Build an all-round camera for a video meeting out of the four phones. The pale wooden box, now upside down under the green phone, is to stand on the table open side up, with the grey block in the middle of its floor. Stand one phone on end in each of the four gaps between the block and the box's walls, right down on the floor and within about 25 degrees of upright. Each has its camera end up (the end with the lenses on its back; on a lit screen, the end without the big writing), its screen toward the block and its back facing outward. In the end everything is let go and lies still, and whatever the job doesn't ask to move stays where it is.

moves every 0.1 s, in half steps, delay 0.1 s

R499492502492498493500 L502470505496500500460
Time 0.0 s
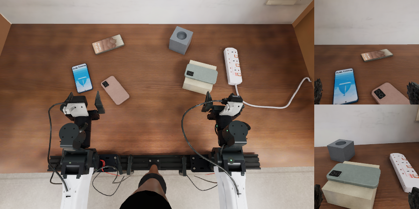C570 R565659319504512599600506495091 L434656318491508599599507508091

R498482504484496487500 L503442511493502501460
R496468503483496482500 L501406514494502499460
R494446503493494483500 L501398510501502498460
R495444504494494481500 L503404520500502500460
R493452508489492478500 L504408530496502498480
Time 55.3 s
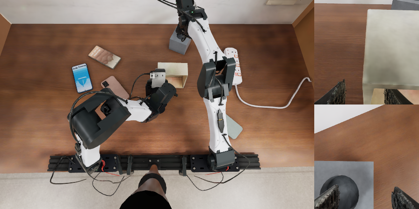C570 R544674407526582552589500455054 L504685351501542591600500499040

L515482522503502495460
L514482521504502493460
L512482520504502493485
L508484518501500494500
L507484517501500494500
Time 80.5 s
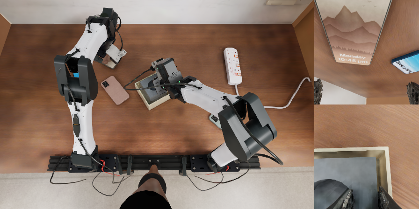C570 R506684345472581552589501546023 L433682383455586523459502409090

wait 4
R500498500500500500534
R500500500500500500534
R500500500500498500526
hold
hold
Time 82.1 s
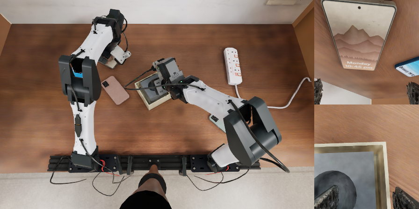C570 R507679344472581552589501546056 L441683383456586524454501411090

R506418489507498504500 L530530498496508500500
R525438470500496496500 L517526498496506500500
R536450463498492492500 L510520503
R545468454495490488500 L509516505
R536478467497490489500 L509514505
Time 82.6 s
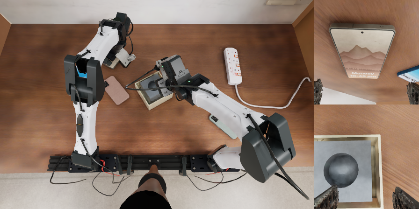C570 R512670335475584548588498548056 L445686381457587523451499413090

R545488463492488486500 L507514504
R555502453484486482500 L507514504
R562502449483484482500 L506512501
R565492456483484482535 L504508500
R570490458480482478535
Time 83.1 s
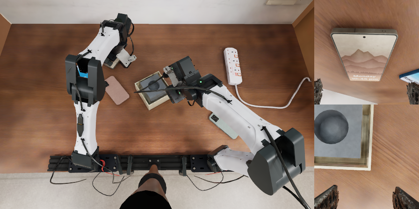C570 R525670325484592535584494554075 L445687382457587523449498414090

R544486481489486487516
R538490493488486489500
R546502491481488485500
R538506493483490486500
R544514494479490484500
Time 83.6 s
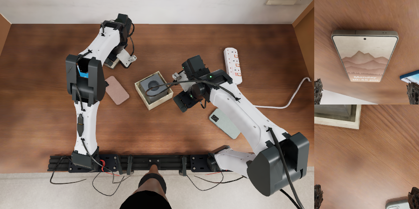C570 R536672319494598520580493559090 L446688382457587524449498414090

R558514490476492480500
R555510496480494482500
R558510497479492480500
R570512497476492478500
R564510499479492480500
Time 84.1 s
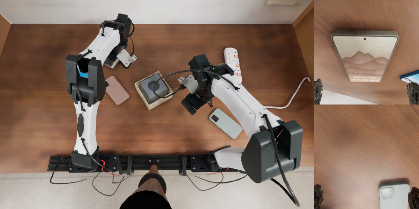C570 R548677314506600499578496563090 L446688382457587524449498414090

R569512499478492477500
R574512497477490476500
R568510500480492478500
R569510499479490475500
R569508499479490475500
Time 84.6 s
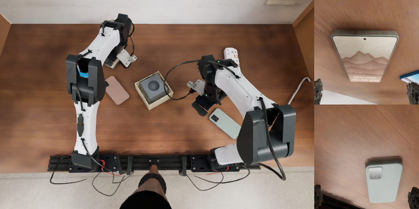C570 R560681311519597483576497565090 L446688382457587524449498414090

R569508499478490477500
R553504504486492483500
R539506503489490487500
R530510498488492489500
R528514495488492489500
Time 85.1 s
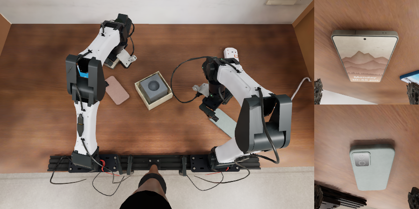C570 R568683309528592474573497568090 L446688382457587524449498414090

R526516494489494492500
R524516493489494492500
R523518487486496492500
R520518484486496492500
R522518485488496493500
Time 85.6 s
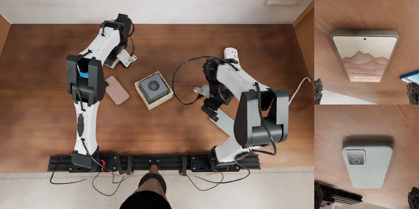C570 R571686309533590471571497570090 L446688382457587524449498414090

R519514485489496494500
R516510488491496495500
R512508491491498495500
R511508492493498496500
R510506494493498496500
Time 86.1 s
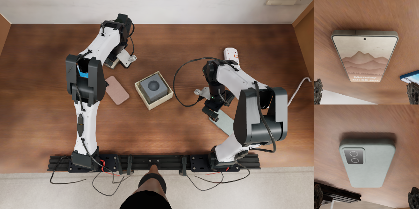C570 R573687308535588469570498571090 L446688382457587524449498414090

R510506494495498497500
R508504493
R505502496
hold
hold
